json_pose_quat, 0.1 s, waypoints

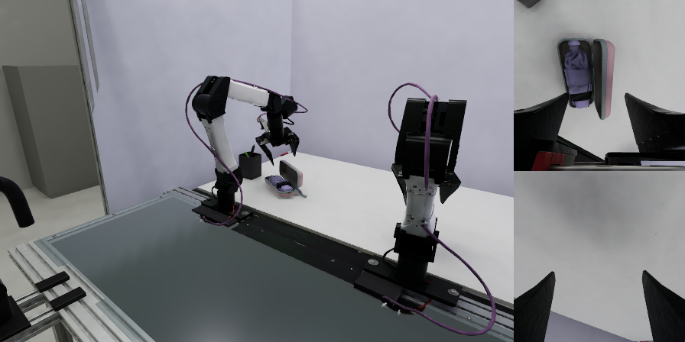R 214 -263 134, 40 21 -89, -66 74 -13, 93. L 288 277 133, 43 20 -88, 83 -48 29, 93. Camera -708 -440 511, 72 61 -34, 65 -76 0
{"right": {"position": [0.214, -0.263, 0.134], "rotation": [0.232, -0.359, 0.904, 0.022], "gripper": 0.093}, "left": {"position": [0.288, 0.277, 0.133], "rotation": [0.027, 0.825, 0.510, 0.242], "gripper": 0.093}}

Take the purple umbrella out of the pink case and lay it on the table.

{"left": {"position": [0.268, 0.296, 0.128], "rotation": [0.020, 0.838, 0.497, 0.224]}}
